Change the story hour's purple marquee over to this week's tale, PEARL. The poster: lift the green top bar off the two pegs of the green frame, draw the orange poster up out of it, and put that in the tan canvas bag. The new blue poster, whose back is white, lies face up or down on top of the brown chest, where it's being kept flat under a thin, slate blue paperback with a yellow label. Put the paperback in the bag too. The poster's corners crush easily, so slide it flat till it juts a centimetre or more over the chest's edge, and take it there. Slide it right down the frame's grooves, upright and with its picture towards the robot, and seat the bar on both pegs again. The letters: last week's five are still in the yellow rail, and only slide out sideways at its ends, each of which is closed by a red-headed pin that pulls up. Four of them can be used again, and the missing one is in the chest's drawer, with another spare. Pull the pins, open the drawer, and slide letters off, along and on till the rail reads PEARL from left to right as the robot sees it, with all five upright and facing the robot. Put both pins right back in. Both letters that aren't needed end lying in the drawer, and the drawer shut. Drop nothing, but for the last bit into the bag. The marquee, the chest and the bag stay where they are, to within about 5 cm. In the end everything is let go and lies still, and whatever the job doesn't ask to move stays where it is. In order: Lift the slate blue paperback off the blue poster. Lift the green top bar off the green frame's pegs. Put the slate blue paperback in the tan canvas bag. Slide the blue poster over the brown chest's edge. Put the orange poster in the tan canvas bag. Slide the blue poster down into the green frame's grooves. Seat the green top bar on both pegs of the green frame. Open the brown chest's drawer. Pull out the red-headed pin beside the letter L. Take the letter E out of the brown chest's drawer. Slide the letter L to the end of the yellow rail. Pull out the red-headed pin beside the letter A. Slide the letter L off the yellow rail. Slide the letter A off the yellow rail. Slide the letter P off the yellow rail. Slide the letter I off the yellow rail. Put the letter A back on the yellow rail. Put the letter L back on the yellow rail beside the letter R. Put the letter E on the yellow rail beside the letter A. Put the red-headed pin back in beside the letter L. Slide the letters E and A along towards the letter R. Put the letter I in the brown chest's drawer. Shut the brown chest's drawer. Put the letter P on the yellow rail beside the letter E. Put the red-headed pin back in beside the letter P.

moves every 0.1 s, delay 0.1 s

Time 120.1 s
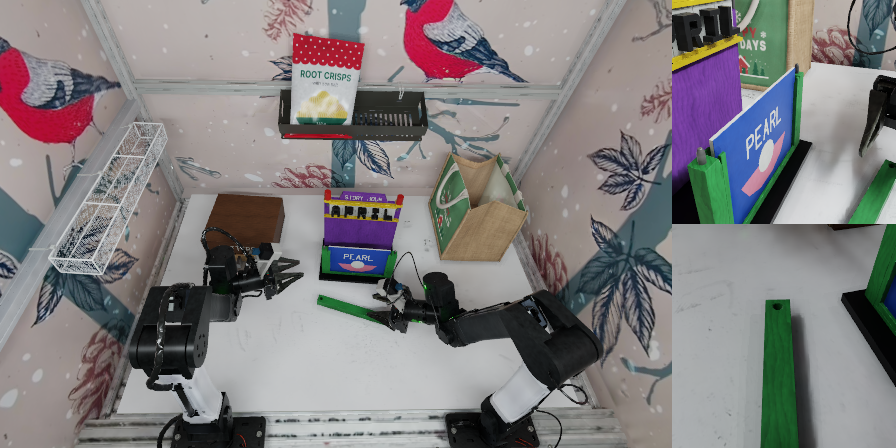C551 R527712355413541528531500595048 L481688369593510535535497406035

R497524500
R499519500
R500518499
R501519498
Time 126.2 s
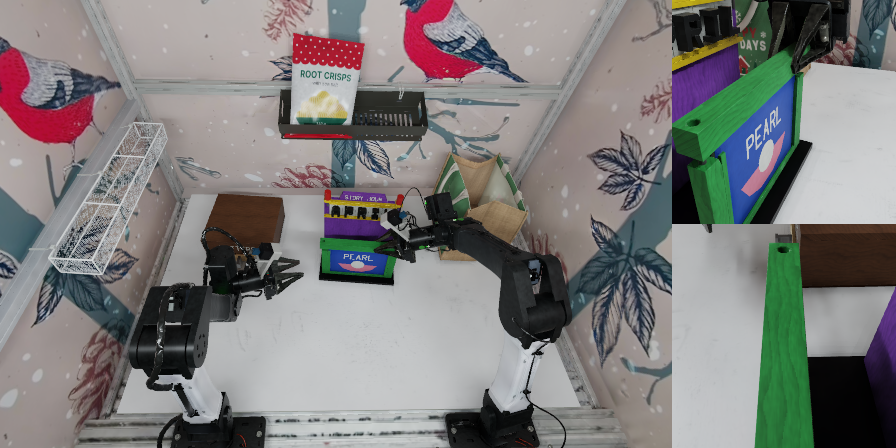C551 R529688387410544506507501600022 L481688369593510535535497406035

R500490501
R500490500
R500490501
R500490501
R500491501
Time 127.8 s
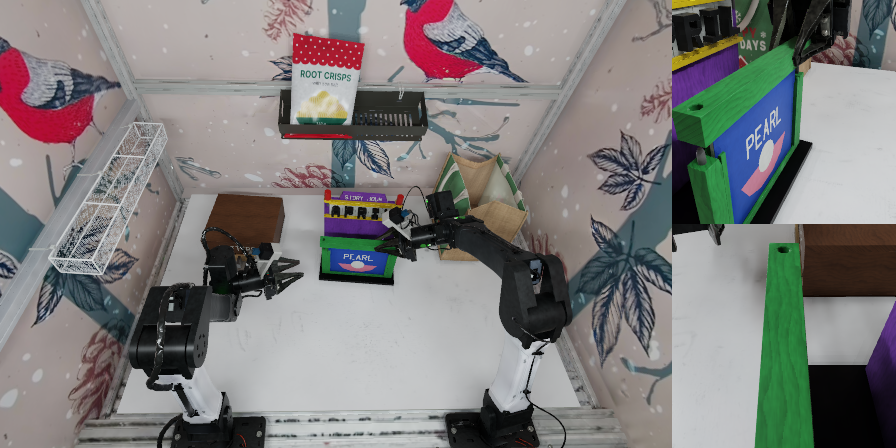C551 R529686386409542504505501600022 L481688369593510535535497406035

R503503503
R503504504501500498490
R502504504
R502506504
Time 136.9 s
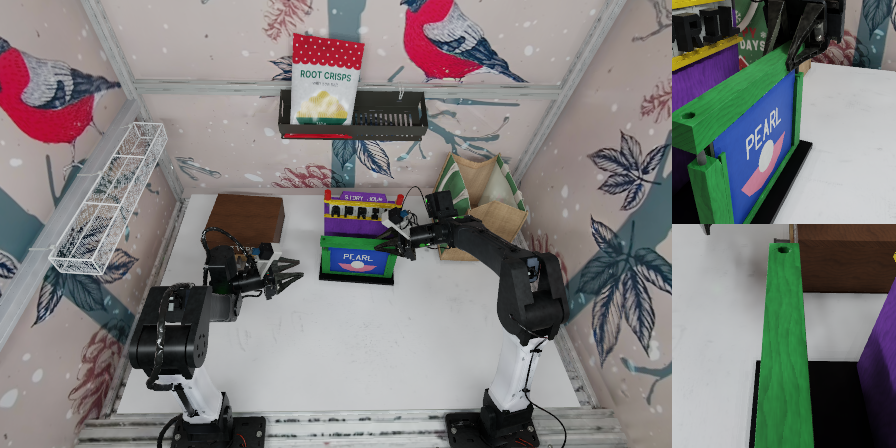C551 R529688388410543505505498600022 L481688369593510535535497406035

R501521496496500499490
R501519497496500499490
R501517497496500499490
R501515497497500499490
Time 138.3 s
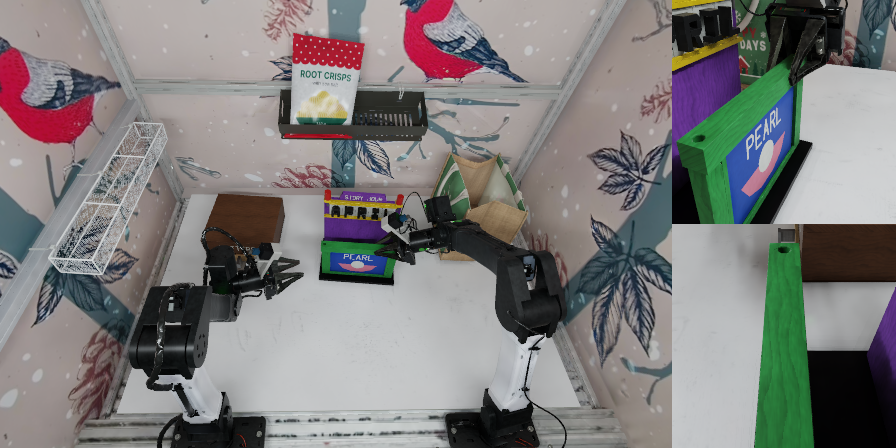C551 R530692388410543504505501600022 L481688369593510535535497406035

hold
R500501500500501500523 L491498500497495502505
R501501500500501500523 L483496499494489505505
R501501500500501500521 L477491500492485507500
R500498502 L472491501490481508500
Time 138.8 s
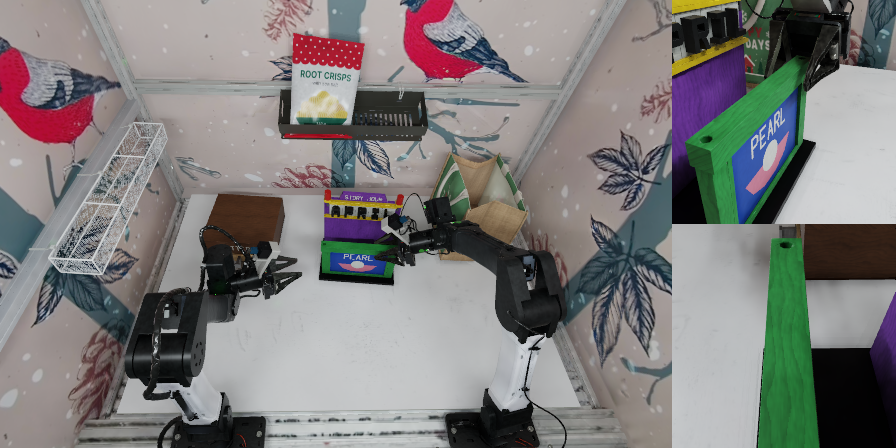C551 R530693387410543504505501600043 L479685369592512539539497408039

R500497502 L470499501486480509500
R500497502 L469505500483478509500
R499483501501500500500 L468505499481477510500
R499469501503500501500 L467503499482477510500
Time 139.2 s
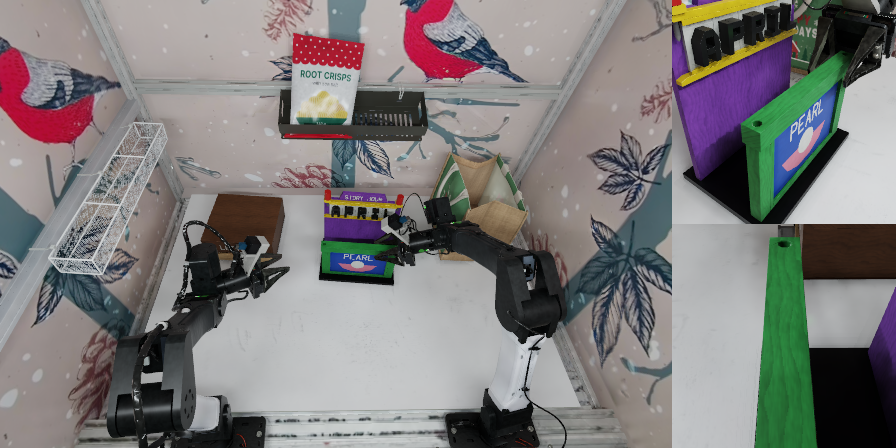C551 R530693387410543504505501600044 L470680368581522554556494417039

R499464501 L465501500482477510500
R499461500503500501500 L464503499481476510500
R502455499502501500500 L464505499481476510500
R506450500502503500500 L464505499481476510500
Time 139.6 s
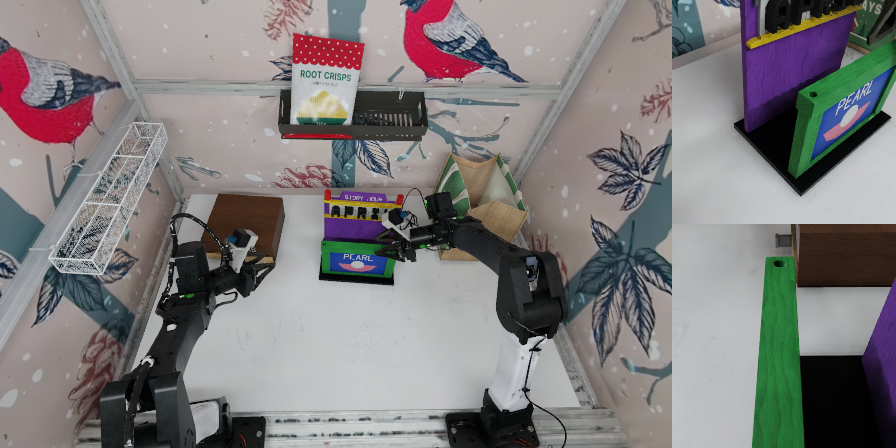C551 R530688388410543504505501600044 L461677368566536566573491433039

R520451502502510501488 L463507500482476510500
R531455502501516503488 L463509501482476509500
R528467502501515503492 L472510500486482507500
R530470506501517503500 L473513502486482506500
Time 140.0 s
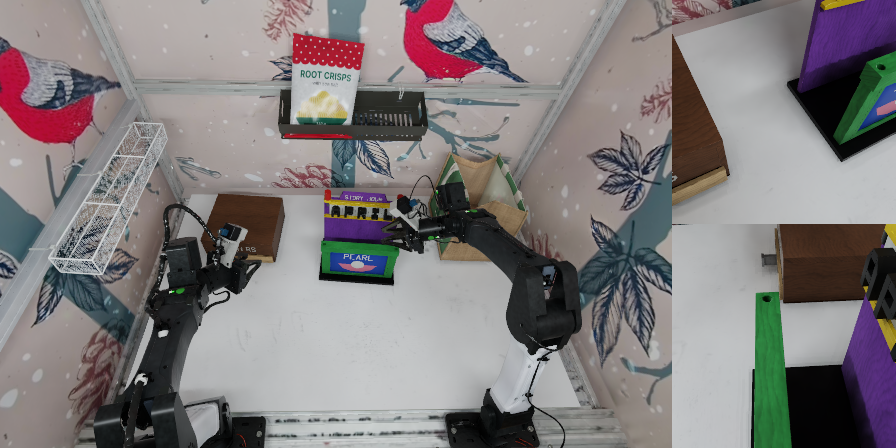C551 R535677389410542513514500599033 L452678368547551572586490450039

R529470509502517504500 L473515505486482507500
R525473507502515503500 L476513506488484506500
R529467508504517504500 L474519513489482507500
R532463510505519504500 L471526518489481507500
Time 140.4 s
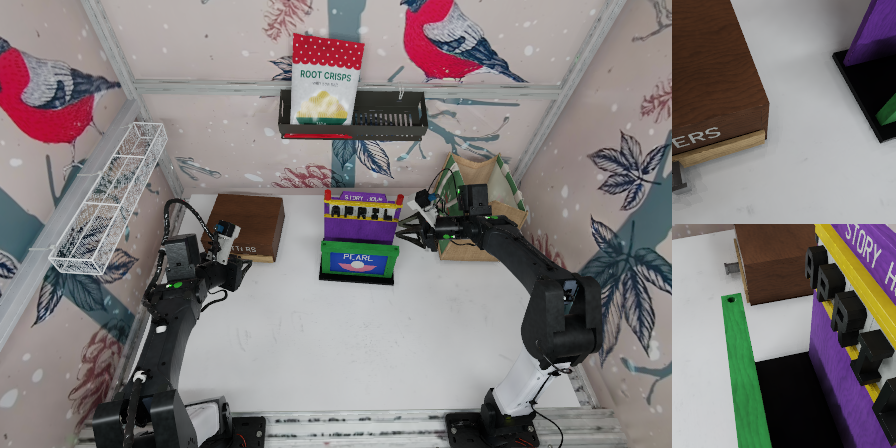C551 R543672391412540526530503595032 L445681369533561572593491465039

R527468507505516503500 L474523517491483506500
R526468508505515503500 L478525519494486506500
R523470508505514503500 L481526520496488505500
R525472508504515503500 L483533523496489505500
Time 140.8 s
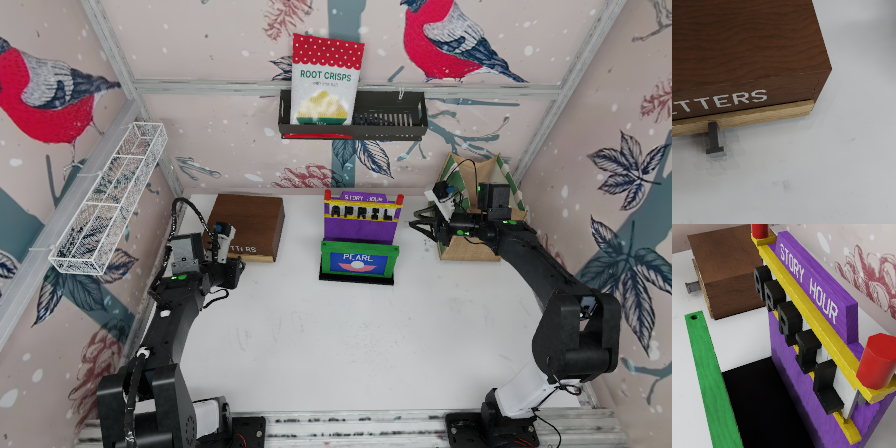C551 R551665393417537541544502590032 L439690372520571568597493479039

R522475507504513502500 L486531519496490504500
R512482513504512502500 L487531522498491504500
R502491519503511502500 L486530526499491504500
R497497521503511501500 L486531527499491504500
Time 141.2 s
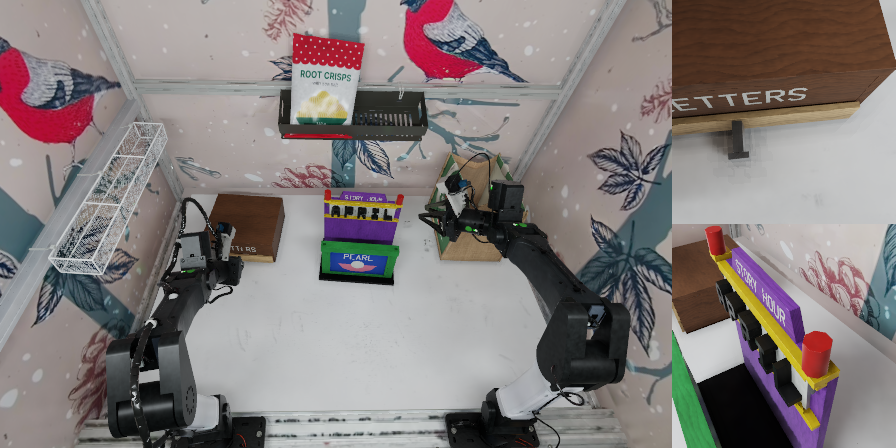C551 R557662396422535551555503583032 L435699378512574566599496486039

R498496517503508501500 L488535525499492504500
R498496511503505501500 L490531526501493504500
R501496507502503500500 L492522522502494503500
R501496504 L493521519502495502500
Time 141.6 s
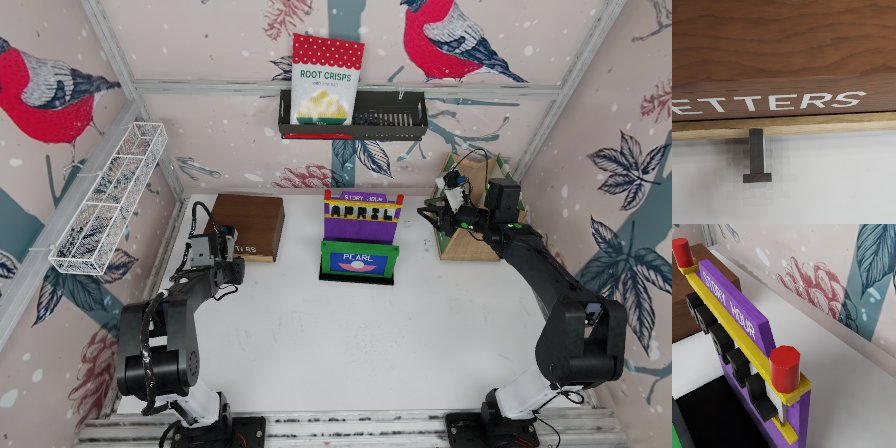C551 R556661400425534557561503579032 L432711383506577563600498492039

R500496503 L495518517503496501500
R500495503 L496519516503497501500
R500495502 L498514511502498501500
R500495502 L498513509
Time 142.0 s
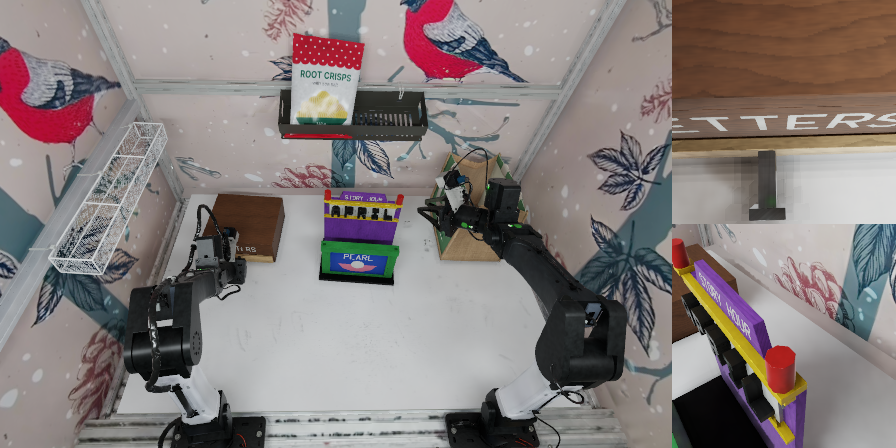C551 R556661401426534557562503578032 L431717387505577564600499494039

R500495502 L498512509
R499494502 L499515508
R499494502 L499516506
R499494502 L499513507
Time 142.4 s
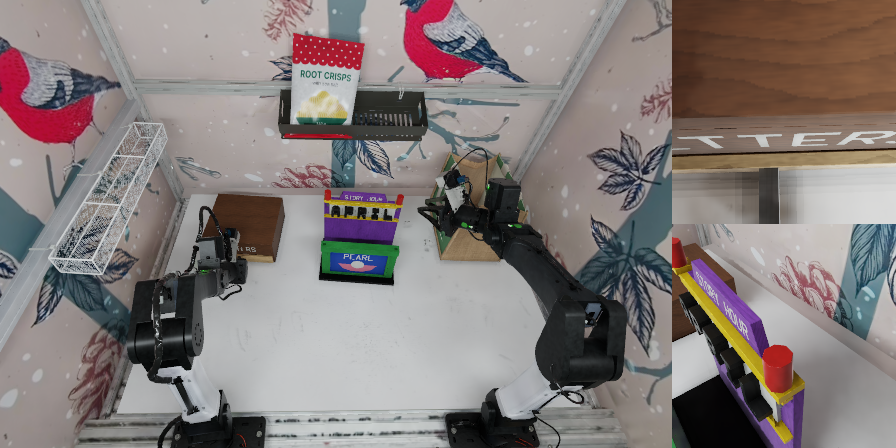C551 R557661401426535558562503578032 L431720389504576565600500494039

R499494501 L499512507
R499495501 L499510506
R500497500502500500500 L498507505
R500498500 L498504504
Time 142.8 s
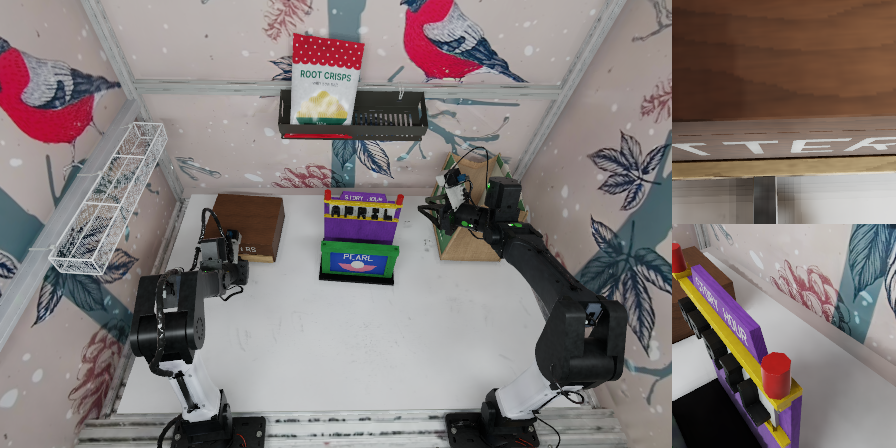C551 R557660401426534558562502578032 L431723390504576565600500494039

R500497499 L498503504
R501497498 L498503503
R501498498 L498504503
R501498498 L498503503
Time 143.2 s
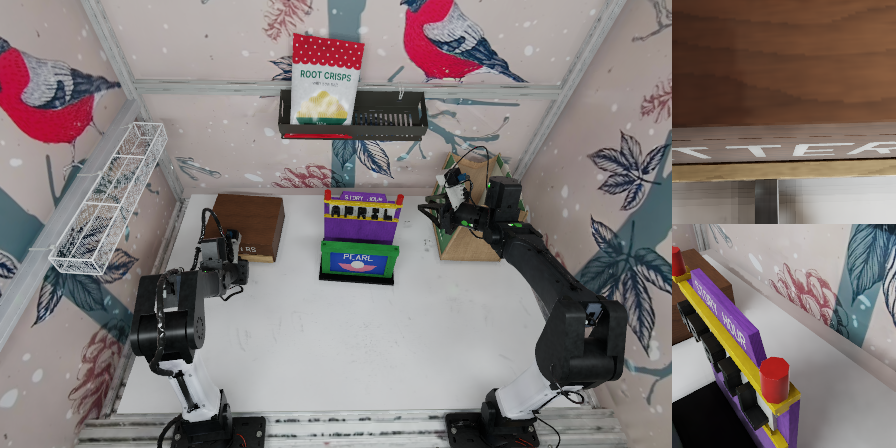C551 R556660401426533559562501578032 L431723390504576565600500494039

R501498498 L499502502
R501498498 L499499502
R501498498 L500498502
R501498498
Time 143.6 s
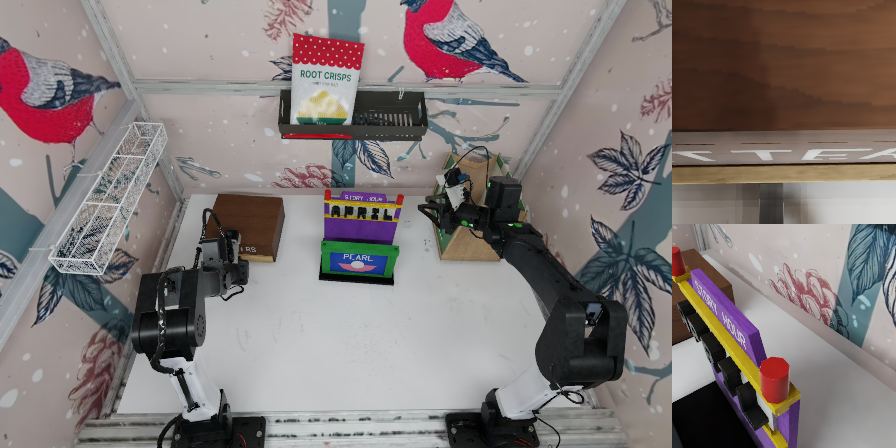C551 R556660401426533559562501578032 L431724390503576565600500495039

R501498498
R501498498
R501498498
R500498498
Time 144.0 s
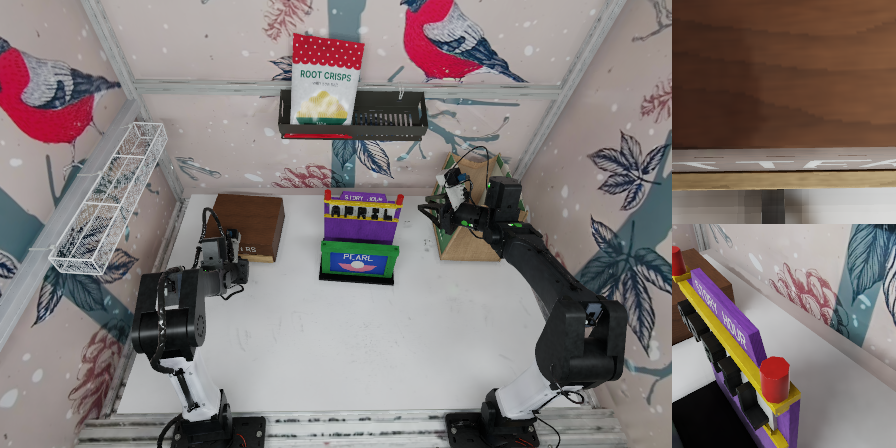C551 R556660401426533559562501578032 L431723391503576565600500496039

R500497498
R500497499
R501498499
hold
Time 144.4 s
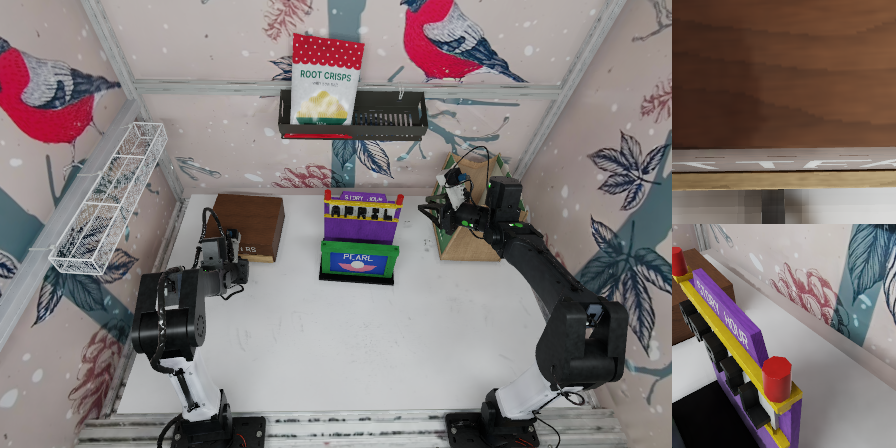C551 R557659401426533559562501578032 L431723391503576565600500496039

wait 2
R491500507502500500500 L498501499
R482501515 L496501499
R475505521 L496501499500500500461
R472513526 L497501499500500500461
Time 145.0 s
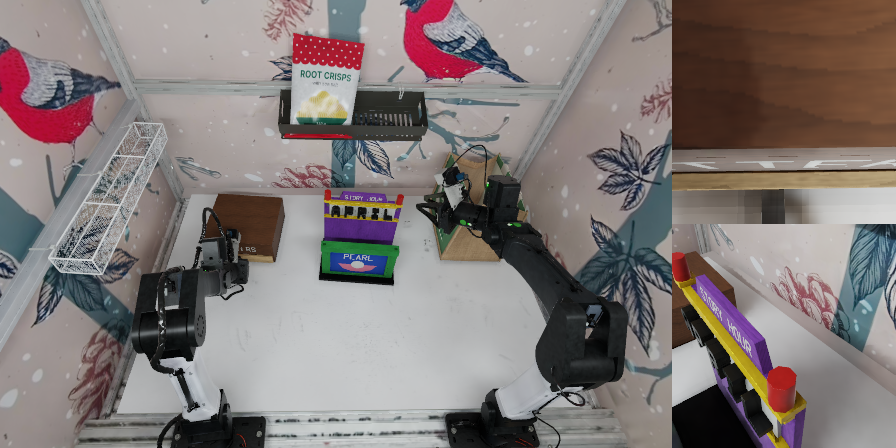C551 R554658402426532559562499579032 L430723391502576565600500496029

R474523528 L499501499500500500482
R476527529498502501500 L501501499500501499485
R484520523 L501501499500501499485
R492512516 L500501499500501499485
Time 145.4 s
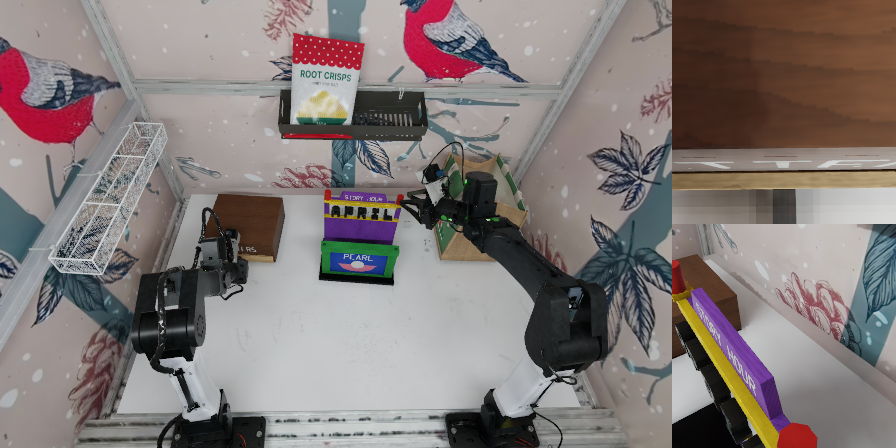C551 R545662407425532557561500580032 L430723391502576565600501496016

R498507510
R499506508
R499507507 L500499485
R499509507 L499497470
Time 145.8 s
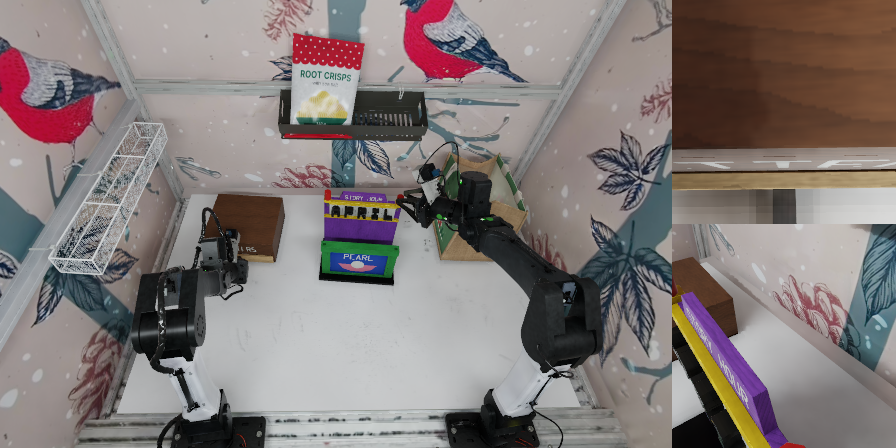C551 R544662409425531558561499579032 L430723391502576565600501496016

R499509506 L499497468
R498510506 L499498460
R498511505 L498498457
R498511504497501499500 L498499450
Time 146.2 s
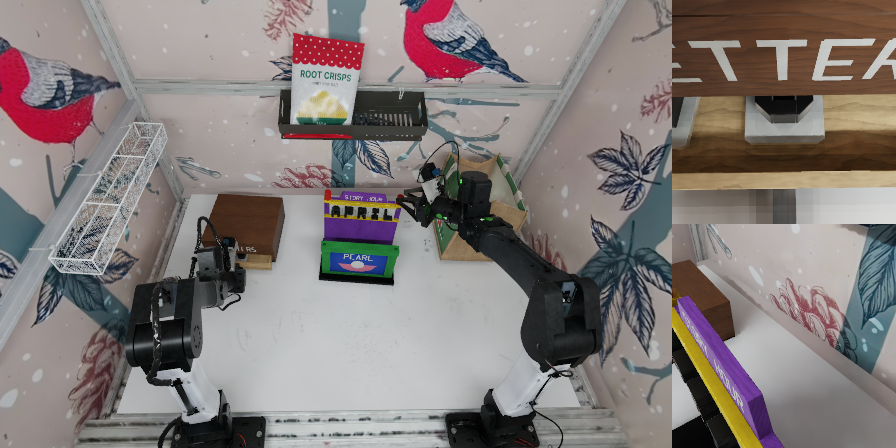C551 R544663410425531559562499579032 L430723383502575566600501496016

R499508501 L498499448
R499503500 L498500448
R500501499 L498501448498501499490
L500501461
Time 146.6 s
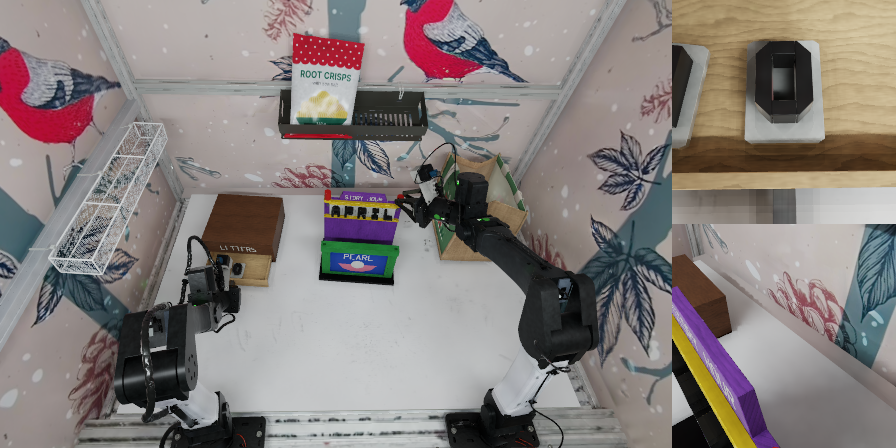C551 R544665410426532559563500578032 L429723368502575566600500496016

L501500476
L502500489
R499500499 L502500493498500499525
L502500493499500499525
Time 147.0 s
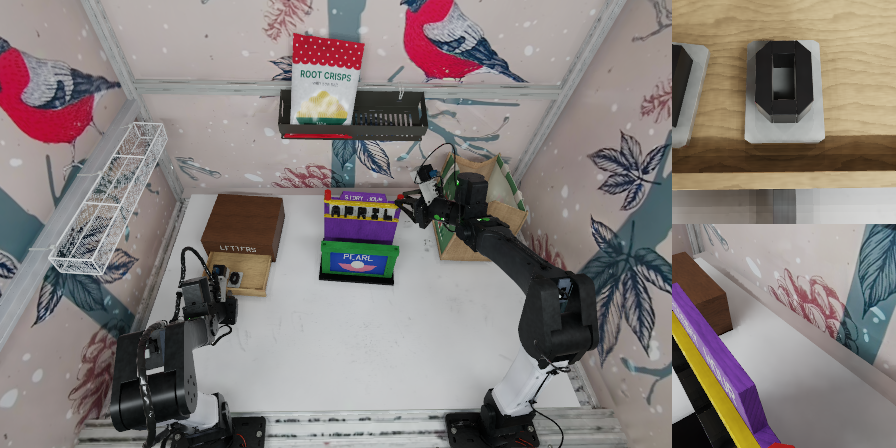C551 R544665410426533559563500578032 L429723362502576566600500496018

L501499494499500499521
L500499495
L500502496
L500503497
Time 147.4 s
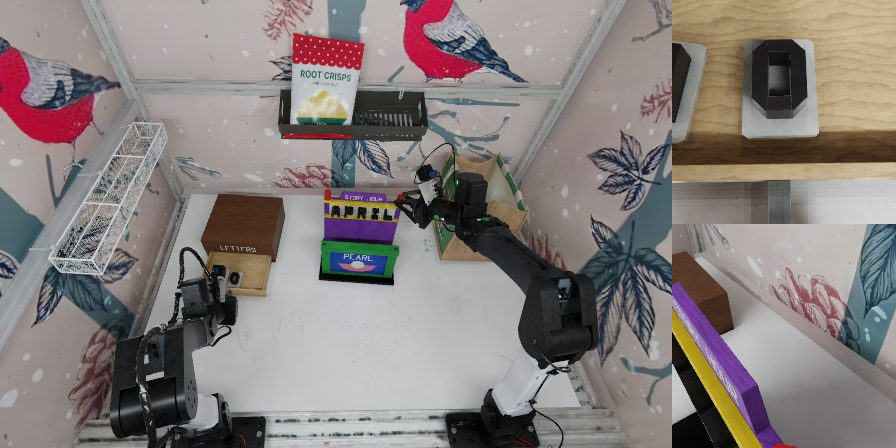C551 R543665410426533559562501578032 L429722361503575565600499496040

L499490501
L498477506502500501500
L498466508501500502500
L498460510499500502500
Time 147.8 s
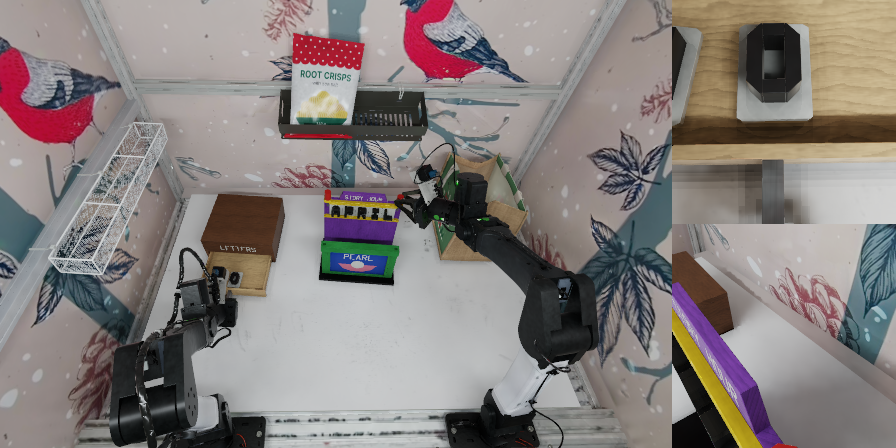C551 R543665410426533559562501578032 L429720360504576564600499496040

L500461508494500502500
L501466504489499502500
L502471501484499502500
L501475498483499502500
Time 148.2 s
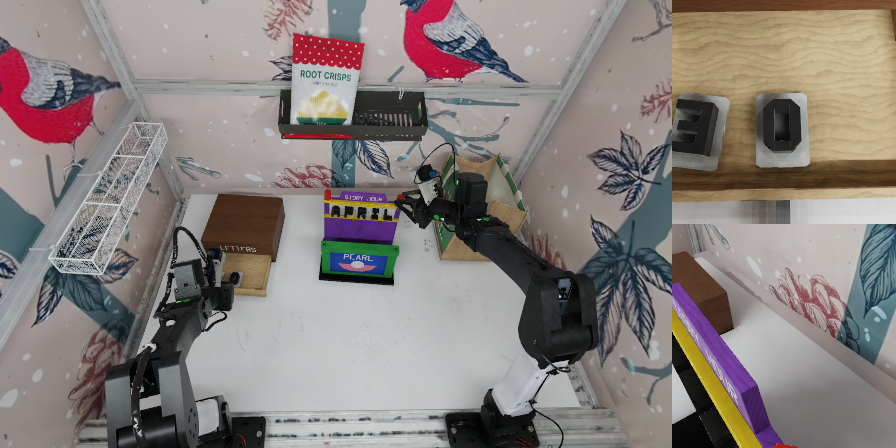C551 R543665410426533559562501578032 L429707364503577563600500495040

L500484496484498501500
L500492493485498501500
L500497493487498501500
L500493496490498501500
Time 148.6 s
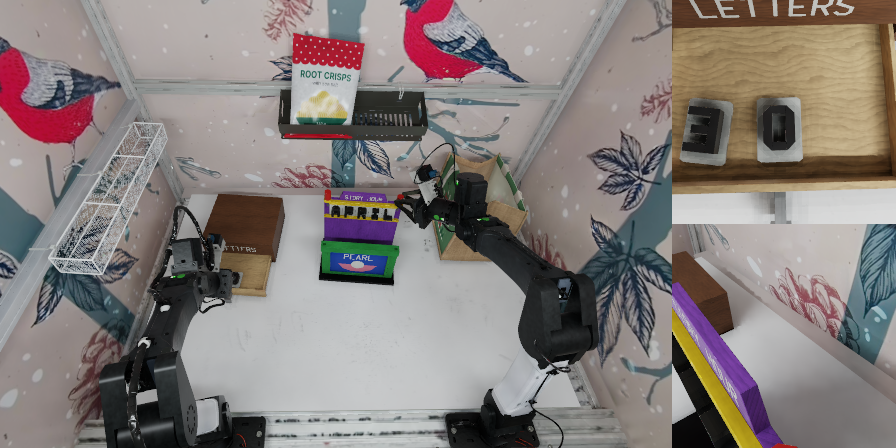C551 R543665410426533559562501578032 L430699365503584554600499494040

L499490500493498502500
L499490502494498502500
L498491502494499502500
L498492503494499502500
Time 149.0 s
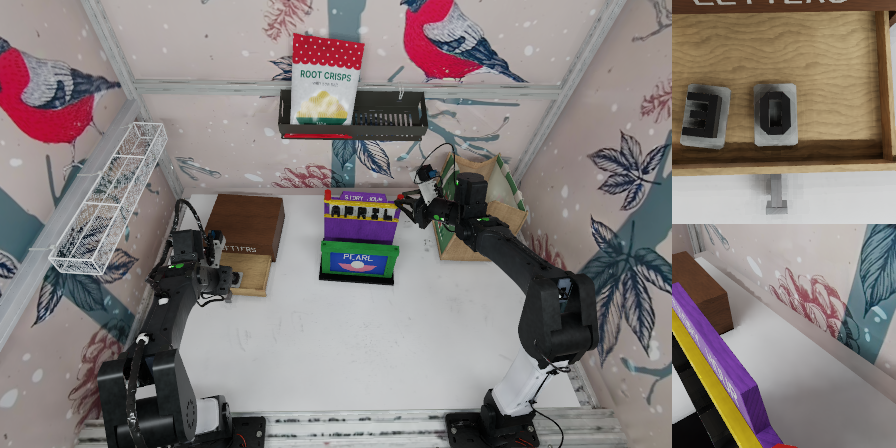C551 R543665410426533559562501578032 L430697364503587548600499495040

L498493503496499502500
L498495503497499502500
L498497502
L498497503
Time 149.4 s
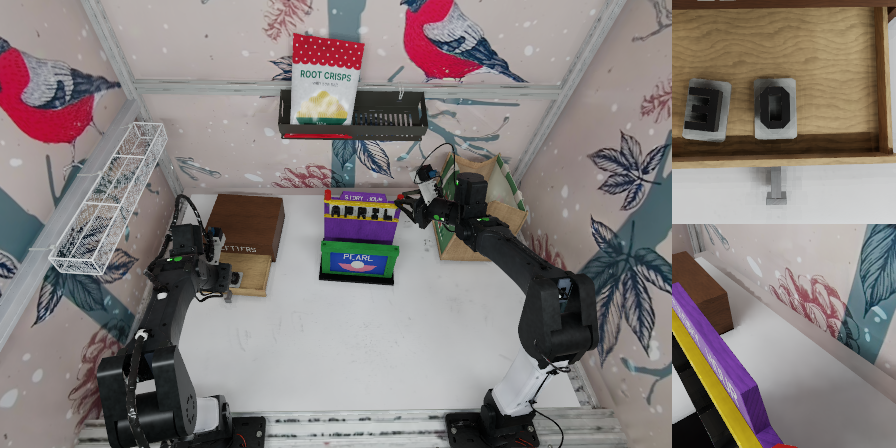C551 R543665410426533559562501578032 L430695363504589545600499495040

R500500500 L498496504
L498496505
L498495506
L498495506
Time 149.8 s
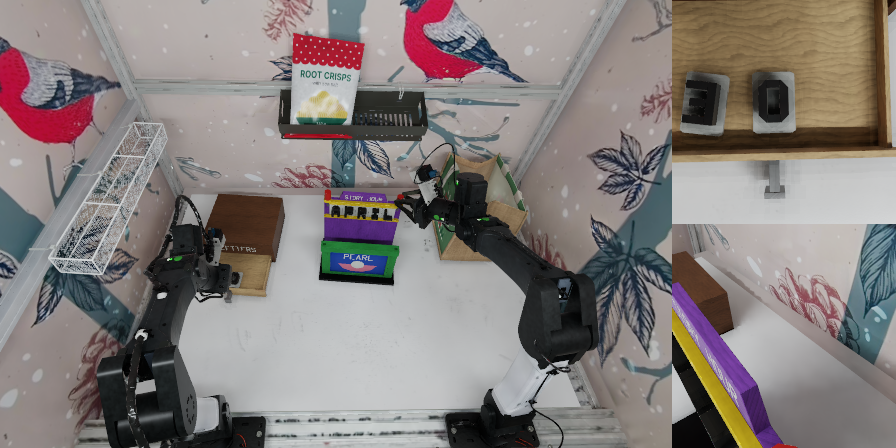C551 R543665410426533559562501578032 L430695363504590544600498495040

L498495506
L498496505
L498499503
hold
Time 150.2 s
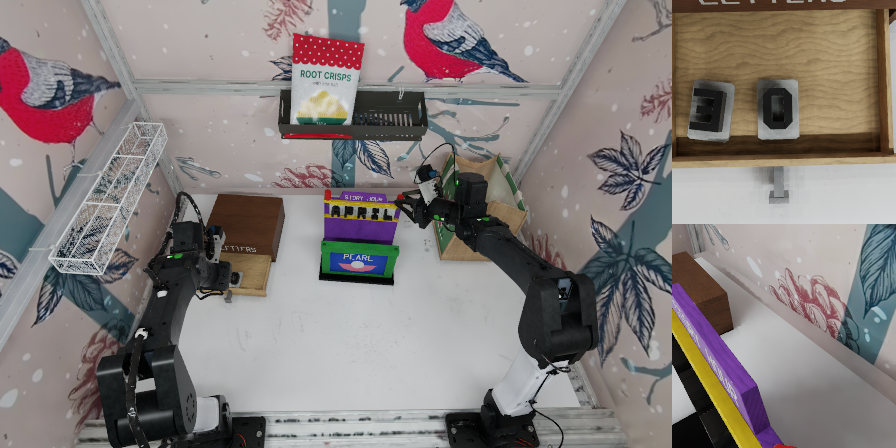C551 R543665410426533559562500578032 L430694364502589545600500495040

hold
hold
hold
hold
R500501500500500500468 L494508509499502500496
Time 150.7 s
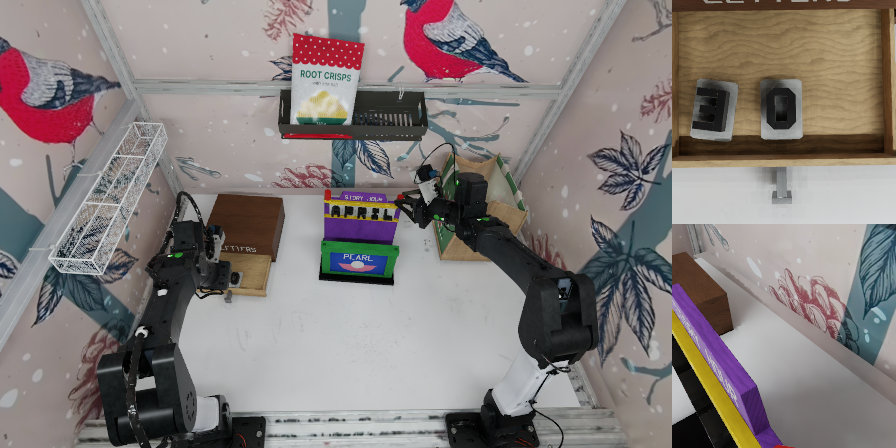C551 R543665410426533559562500578032 L429694364501590544600501496040

R500501500500500500468 L487516518498503500500
R501501500500500500484 L482524525496505500500
R501501500500500500484 L481526527496506500500
R501501500500500500484 L482523527496508500500
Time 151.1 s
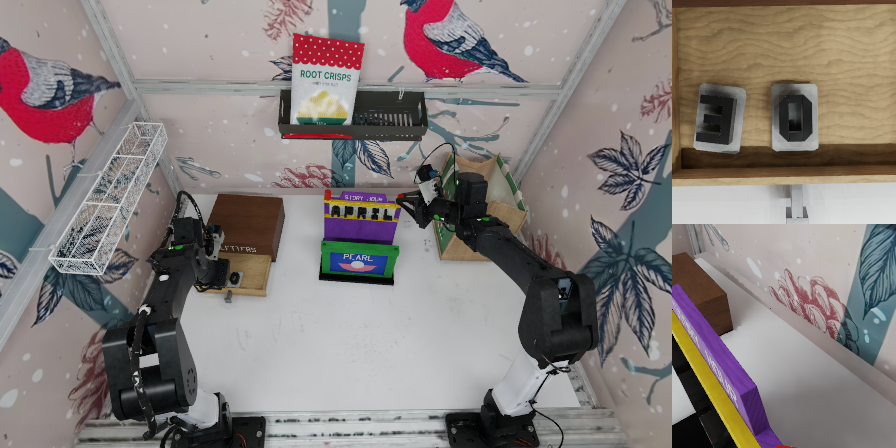C551 R543665410426533559562500578017 L426700368502592538600500495036

L484522526496509500500
R501494498 L483522526496509500500
R501487497499500500490 L483524525495508500500
R501479497 L486524521496507500500
